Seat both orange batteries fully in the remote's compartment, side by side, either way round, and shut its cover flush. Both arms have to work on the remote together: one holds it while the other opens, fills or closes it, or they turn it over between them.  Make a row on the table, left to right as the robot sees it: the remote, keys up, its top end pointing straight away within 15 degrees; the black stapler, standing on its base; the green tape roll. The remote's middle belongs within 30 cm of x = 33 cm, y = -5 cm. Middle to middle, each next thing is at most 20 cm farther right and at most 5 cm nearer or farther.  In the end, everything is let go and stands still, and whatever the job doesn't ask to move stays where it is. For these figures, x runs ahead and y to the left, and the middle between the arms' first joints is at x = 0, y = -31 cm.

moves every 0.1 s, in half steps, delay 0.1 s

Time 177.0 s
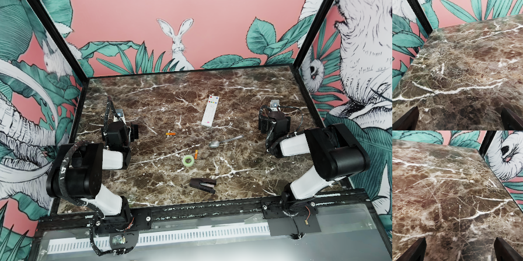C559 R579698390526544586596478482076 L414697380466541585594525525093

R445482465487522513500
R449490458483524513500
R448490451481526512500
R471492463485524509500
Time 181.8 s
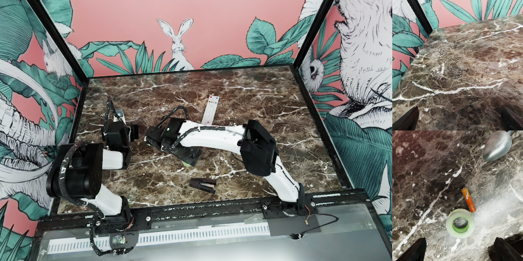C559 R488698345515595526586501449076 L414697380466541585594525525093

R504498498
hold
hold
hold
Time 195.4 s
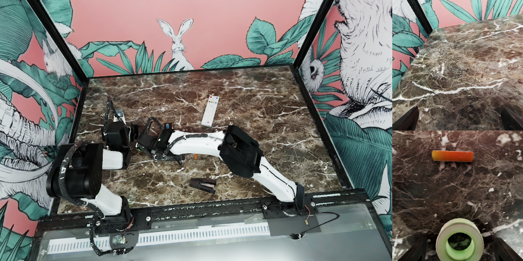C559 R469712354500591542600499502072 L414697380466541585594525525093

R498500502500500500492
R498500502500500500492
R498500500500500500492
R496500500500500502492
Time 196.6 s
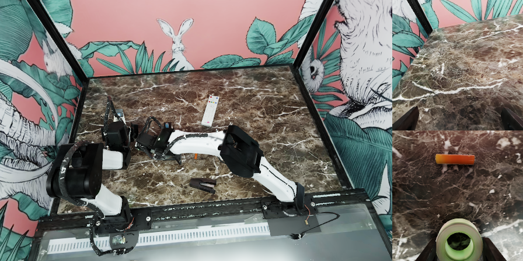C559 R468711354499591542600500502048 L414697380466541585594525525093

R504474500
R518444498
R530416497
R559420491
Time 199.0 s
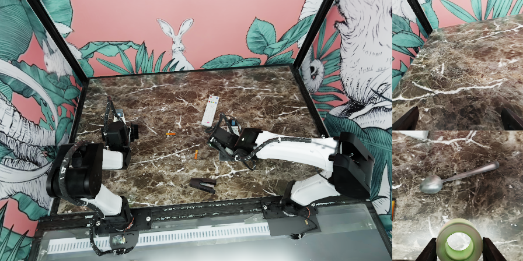C559 R529694346500590544600500500048 L414697380466541585594525525093

R584532477492496495500
R562526479492494497500
R558532481492494497500
R564544479492492497500
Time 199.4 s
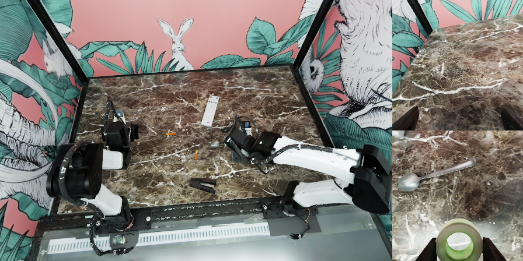C559 R541695344500589545600500500048 L414697380466541585594525525093

R572550476490494497500
R552554480492492499500
R525556486494490499500
R511560489492490499500
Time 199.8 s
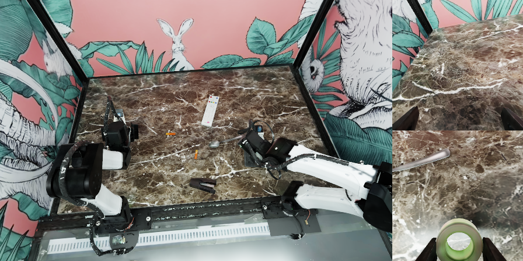C559 R552700342502590544600499499048 L414697380466541585594525525093

R503550492494492501500
R496542496496494504500
R490538495496494504500
R492538495496496504500
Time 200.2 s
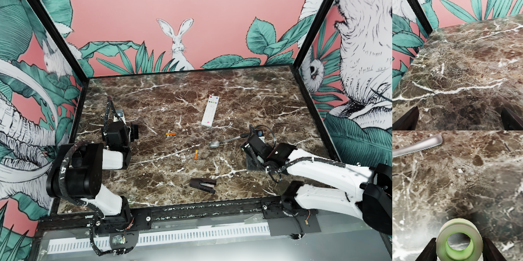C559 R554706341502590543600498501048 L414697380466541585594525525093

R492536495494496503500
R495536494494496501500
R495532494494496501500
R495532492494496501500
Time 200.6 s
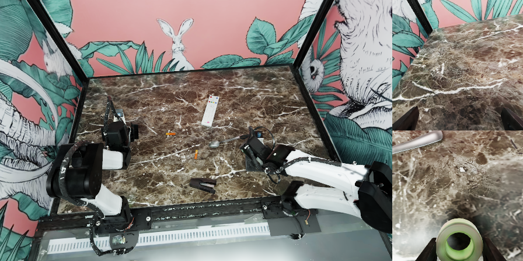C559 R554708342501590544600498501048 L414697380466541585594525525093

R495530492494496501500
R497528492494496501500
R497524490494496501500
R497522490494496501500
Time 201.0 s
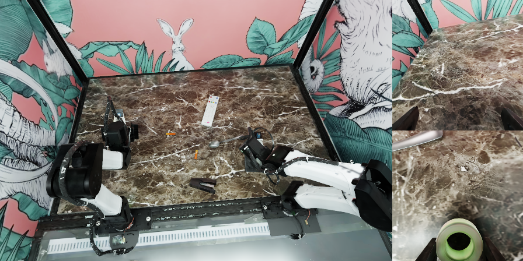C559 R554710342501590544600498501048 L414697380466541585594525525093

R497522490494498501500
R497520490494498501500
R499520488492496501500
R499518490494498499500
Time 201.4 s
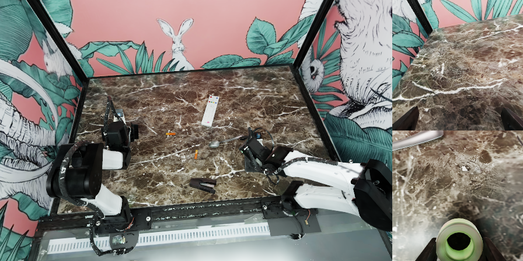C559 R554711342500590544600499501048 L414697380466541585594525525093

R499510494
R498506498
R500506496
R502506496
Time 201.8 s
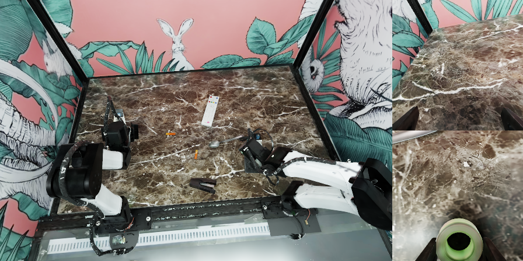C559 R553712341500590543600499502048 L414697380466541585594525525093

R502506496
R502506494496500500532 L500500500500500500485
R502506494496500500532 L500500500500500500485
R502504496498500500518 L500500500500500500492
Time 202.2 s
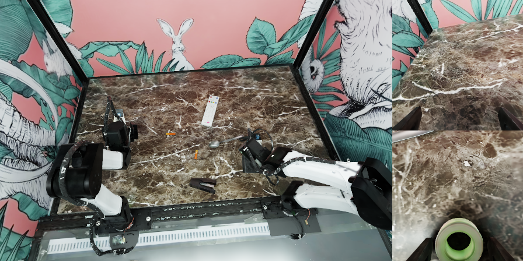C559 R553712341500591542600499502070 L414697380466541585594525525082

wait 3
L508498495498504502500
L517498489494508503500
R500486498 L538496473485520509500
R500474498 L556494459479530514500
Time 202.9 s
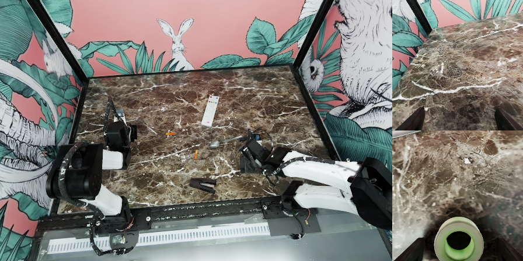C559 R553713341500591542600499502079 L415697380467541585594526523078

R495446510 L569498448472538518500
R488422523500502500500 L573510442466540519500
R484428525 L554524452469530515500
R481440535498504500500 L548534450467528515500
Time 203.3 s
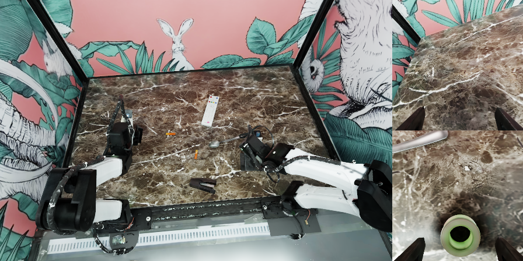C559 R552706342499591542600500502079 L425691374479544587594534506078

R478454542494506496500 L546534450467528515500
R472452552494506498500 L548524450469528513500
R460452565496506500500 L552514452473530514500
R458456569498506502500 L550510454473530514500
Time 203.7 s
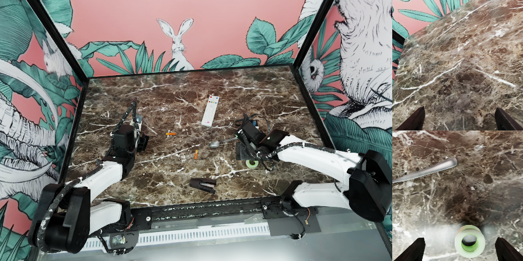C559 R548699349501592540600499498079 L432694368487554583591540488078

R458464573496506500500 L550504458473530514500
R456472575496508502500 L552498460475530514500
R455476577498508502500 L552498460475530514500
R453478576498508502500 L550502456475530514500
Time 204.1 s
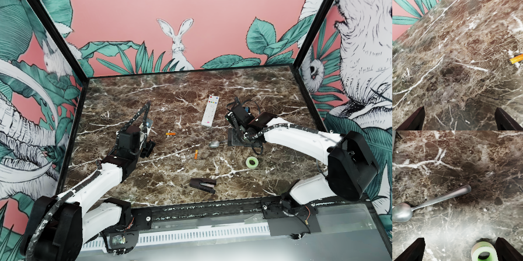C559 R541695361503593537600499494079 L441693362496562578585544470078

R453482576498510502500 L546502456475528516500
R453484578496510502500 L546500456475528516500
R455486579496512502500 L546498456475528516500
R457486577496512502500 L544498456477528516500
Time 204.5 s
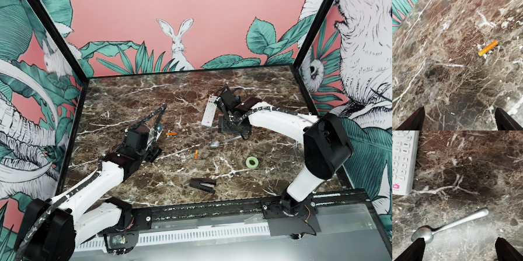C559 R533694373504593536600499491079 L450693356503570571575545452078

R458488575496514502500 L542500453475526516500
R460488575496514502500 L542502453475526516500
R460490575494514501500 L540502453475526516500
R462492573494514501500 L540504453474526518500
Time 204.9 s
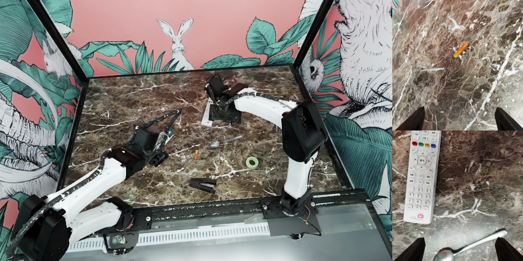C559 R524693387505594535599500486079 L458691351509577563564544437078

R462492571492514501500 L538504453474526518500
R464494567492514499500 L542504451472528518500
R464494567490514499500 L542506449472530518500
R473498554490512497500 L536506451474526518500
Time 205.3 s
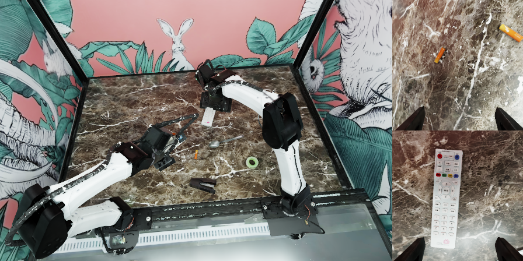C559 R516692400505594533598502481079 L466691345512584554550541424078

R485500537490512497500 L543510445472530520500
R494502524488510495500 L549514440468534521500
R503500508490508497500 L560514435466538523500
R508500501492506497500 L560516433464540523500
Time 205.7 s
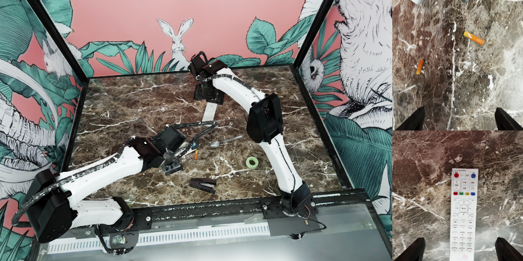C559 R510692409505595532597502477079 L476691339513590542533536413078

R517504489492506495500 L556514430464540523500
R511500493496504498500 L552516428464542525500
R508500499 L550514428466540525500
R506500501 L542514433466538523500
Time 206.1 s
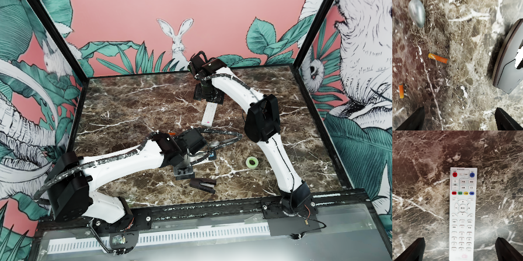C559 R511692409507595529597500477079 L489693330512596526510525404078

R506498501 L527512444472530522500
R506498501 L514510451474524520500
L508508454476522518500
L508508456478520518500
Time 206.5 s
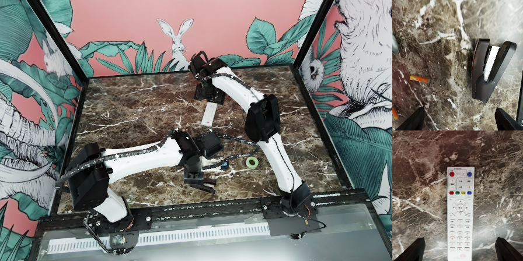C559 R512693408507596528597500475079 L497694325508599514494515401078

L503506460481518516500
R498498502 L499506466483514517500
L493506469485510515500
L492506471485510515500
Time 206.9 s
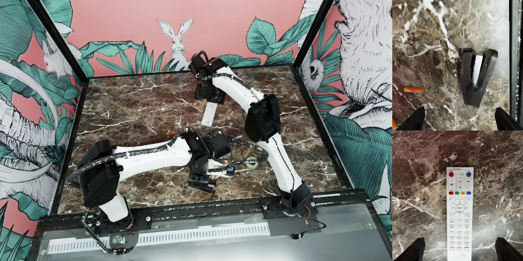C559 R512693408508596528597500475079 L501694321506599509486510402078

L492506471485510515500
L494506471485510515500
L492504473485510513500
L486504477487506511500
